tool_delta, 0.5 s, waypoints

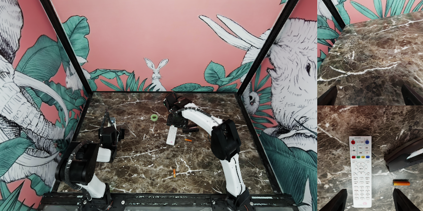R 108 813 510, 5 98 20, 97 1 -25, 68. L -281 829 500, -24 43 87, 96 23 14, 93. Camera 903, 0 77 63, 100 0 0

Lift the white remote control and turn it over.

R468479497497474504499
